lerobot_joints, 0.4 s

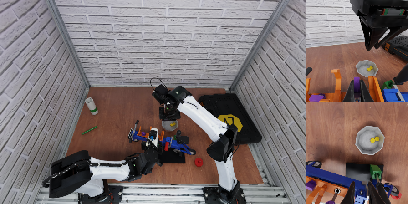R joints 45 120 130 -88 10 41, 329 -22 202, 24 1 -97, 5 -100 1, 20. L joints -69 78 26 40 -54 -11, 245 41 180, 96 -24 -14, -24 -97 2, 9. Camera -115 66 891, 63 -1 -78, 1 -100 2
{"right_j1.pos": 44.6, "right_j2.pos": 120.4, "right_j3.pos": 129.6, "right_j4.pos": -88.4, "right_j5.pos": 9.9, "right_j6.pos": 40.9, "right_grip.pos": 22, "left_j1.pos": -69.0, "left_j2.pos": 78.4, "left_j3.pos": 26.2, "left_j4.pos": 39.7, "left_j5.pos": -54.4, "left_j6.pos": -11.1, "left_grip.pos": 9}

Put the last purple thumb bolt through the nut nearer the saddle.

{"right_j1.pos": 45.7, "right_j2.pos": 120.1, "right_j3.pos": 130.3, "right_j4.pos": -91.0, "right_j5.pos": 9.3, "right_j6.pos": 43.3, "right_grip.pos": 22, "left_j1.pos": -69.0, "left_j2.pos": 78.5, "left_j3.pos": 26.2, "left_j4.pos": 39.8, "left_j5.pos": -54.4, "left_j6.pos": -11.1, "left_grip.pos": 0}
